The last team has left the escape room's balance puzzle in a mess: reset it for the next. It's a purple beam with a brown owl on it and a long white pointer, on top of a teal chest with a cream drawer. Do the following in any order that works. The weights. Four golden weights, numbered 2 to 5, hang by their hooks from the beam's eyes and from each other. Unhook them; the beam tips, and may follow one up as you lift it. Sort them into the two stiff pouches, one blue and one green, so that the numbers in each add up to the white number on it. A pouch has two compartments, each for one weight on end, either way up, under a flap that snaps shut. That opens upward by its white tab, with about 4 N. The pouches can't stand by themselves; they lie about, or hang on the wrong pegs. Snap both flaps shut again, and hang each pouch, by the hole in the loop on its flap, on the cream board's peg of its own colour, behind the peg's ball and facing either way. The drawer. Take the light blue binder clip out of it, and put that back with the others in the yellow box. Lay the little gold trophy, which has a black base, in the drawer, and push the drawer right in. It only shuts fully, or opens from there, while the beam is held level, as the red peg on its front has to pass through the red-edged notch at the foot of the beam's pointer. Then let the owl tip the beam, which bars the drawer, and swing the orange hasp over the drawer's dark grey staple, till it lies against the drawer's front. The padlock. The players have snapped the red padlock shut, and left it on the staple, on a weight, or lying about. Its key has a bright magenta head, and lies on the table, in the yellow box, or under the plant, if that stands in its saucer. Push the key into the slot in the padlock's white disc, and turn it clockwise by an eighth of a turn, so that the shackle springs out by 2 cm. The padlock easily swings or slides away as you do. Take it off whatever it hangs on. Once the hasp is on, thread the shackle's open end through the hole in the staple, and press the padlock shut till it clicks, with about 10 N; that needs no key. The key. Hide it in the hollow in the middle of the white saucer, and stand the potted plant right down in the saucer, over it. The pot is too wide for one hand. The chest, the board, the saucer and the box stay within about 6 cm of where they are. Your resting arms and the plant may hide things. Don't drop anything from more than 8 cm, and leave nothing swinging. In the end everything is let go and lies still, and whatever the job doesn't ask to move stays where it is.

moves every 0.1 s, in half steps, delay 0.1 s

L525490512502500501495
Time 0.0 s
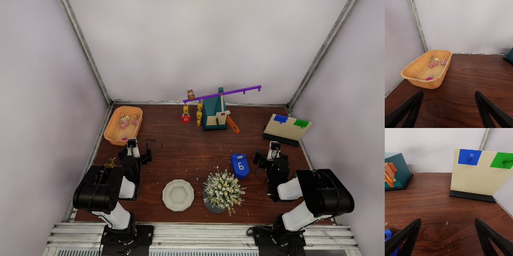C552 R595704379516531594599493486092 L436697380485517597599505514093

L551478524503500499495
L550478526
L548472532503496497492
L546472531503494497492
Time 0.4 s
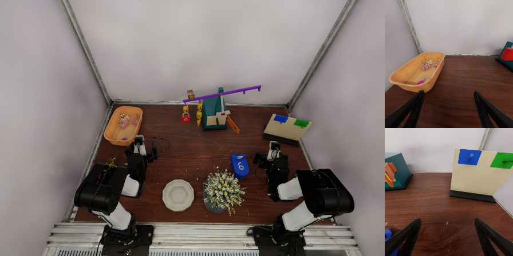C552 R595704379516531594599493486092 L444695383489516598599505511087

L558468534503494497500
L562466538503494497492
L561472537501492498492
L559480536498492499500
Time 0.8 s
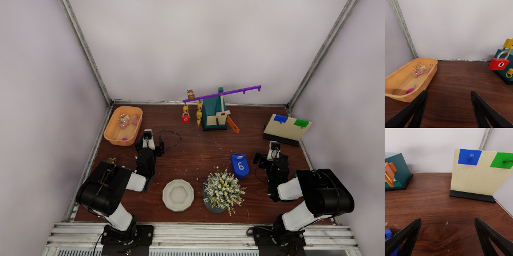C552 R595704379516531594599493486092 L456688389490511599599503510074

L561486537497494501493
L561486537497494501493
L561484535498494499500
L563480536498494499492
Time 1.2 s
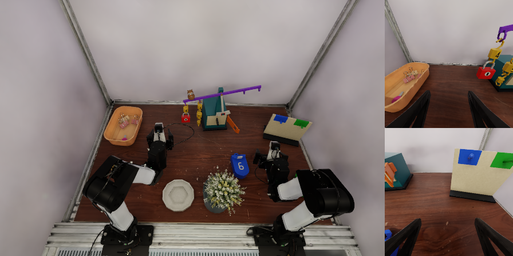C552 R595704379516531594599493486092 L466684394490510599599502510068

L565478537500494500492
L563482536
L566484535497496501492
L562484533497496501492
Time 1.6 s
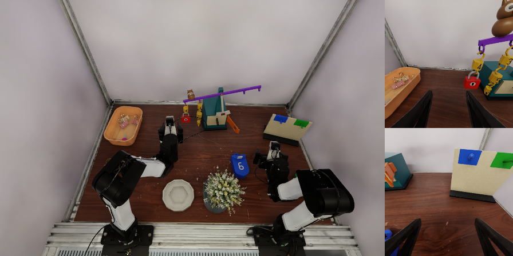C552 R595704379516531594599493486092 L478679400490508599600501510058

L558486532
L544492524497496501500
L536498519497496501494
L530500516497496501494
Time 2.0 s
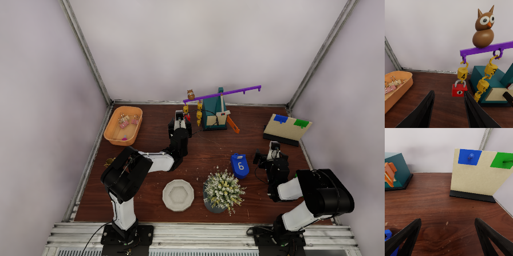C552 R595704379516531594599493486092 L487675405490506599600500510051

L530498516
L527498513
L523498511
L522500511
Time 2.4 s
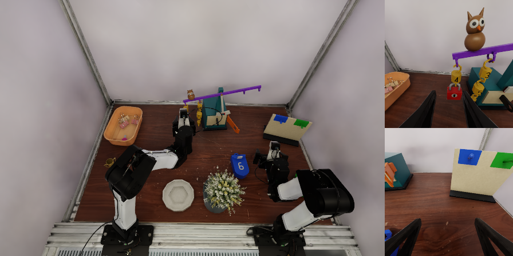C552 R595704379516531594599493486092 L491674407490506599599500510047

L522502511
L522502511
L520502510
L514504508
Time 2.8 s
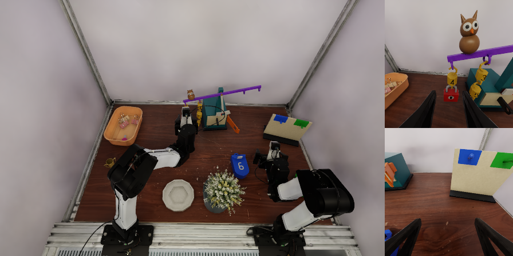C552 R595704379516531594599493486092 L494673408489506599599500511047

L511504504
L509506504
L509506504
L509506504
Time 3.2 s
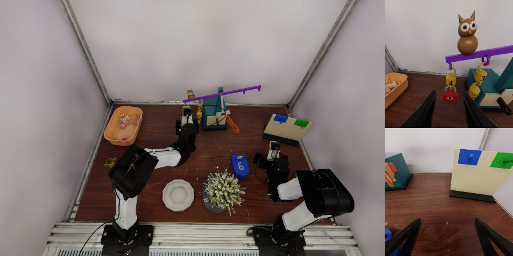C552 R595704379516531594599493486092 L494673408489507599599501511047

L509504504
L507504503
L504502501
hold
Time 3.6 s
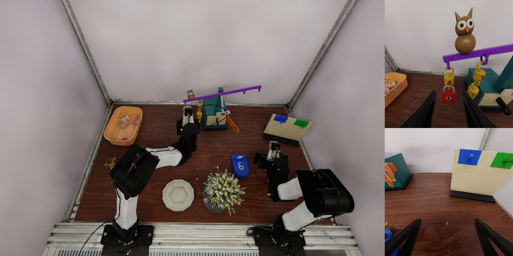C552 R595704379516531594599493486092 L495673409489507599599501511047

hold
hold
L497502523503500499500
L494504541
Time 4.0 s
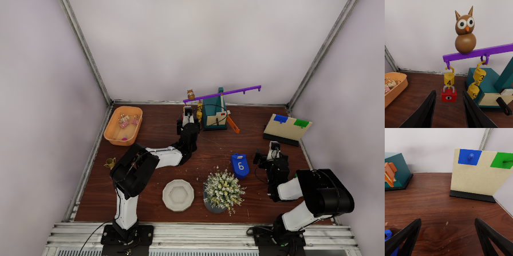C552 R595704379516531594599493486092 L495673409488508599599501512047

L494502541
L488498540
L487494538
L492496538
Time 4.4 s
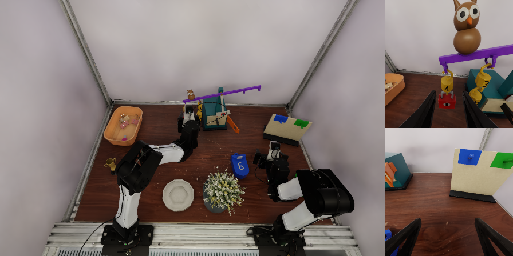C552 R595704379516531594599493486092 L496674414488507599599500512047

L494502532
L494504526
L493504517
L493502512
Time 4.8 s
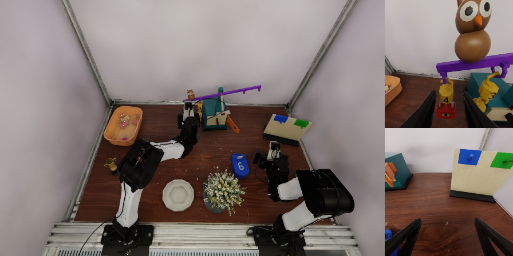C552 R595704379516531594599493486092 L495674419488506599599500512047

L493502508
L493500508
L493500506501502503494
L493500508501502503494
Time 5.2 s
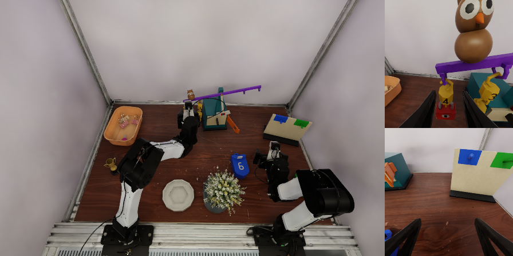C552 R595704379516531594599493486092 L495674419488507599599500512046

L493500506501502503488
L497500503502502501488
L500498500502502501488
L503498499502502501488
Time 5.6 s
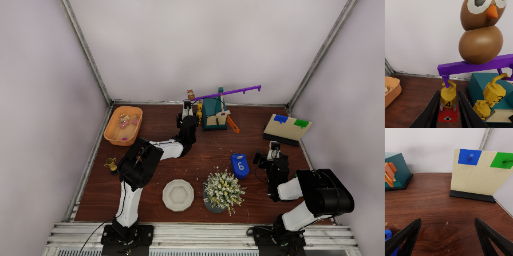C552 R595704379516531594599493486092 L494674420489507599599500511030

L501500498500500500488
L501500498500500500488
L501500498500500500494
L501500498500500500494
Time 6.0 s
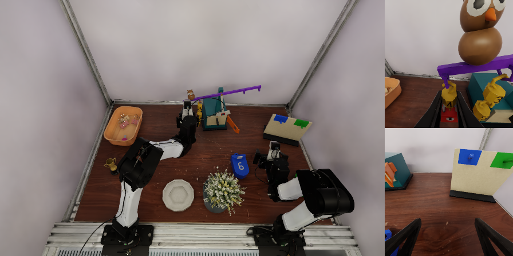C552 R595704379516531594599493486092 L494674420489506599599501511024

L499496497500500511494
L494490498498500521504
L493486497497500529500
L491482496497500535500
